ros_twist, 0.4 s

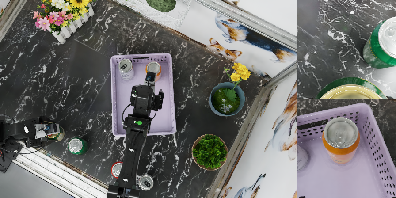R 465 -163 164, 66 18 -73, 28 -96 2, 78. L 150 88 138, 37 -51 -77, -81 -58 -1, 66. Camera 216 -291 1483, 16 9 -98, 47 -88 0

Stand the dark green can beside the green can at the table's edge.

right_twist: {linear: {x: 0.011, y: 0.001, z: -0.001}, angular: {x: 0.00, y: -0.01, z: 0.01}}
right_gripper: {position: 0.078}
left_twist: {linear: {x: -0.011, y: 0.007, z: -0.003}, angular: {x: -0.01, y: 0.01, z: -0.05}}
left_gripper: {position: 0.025}
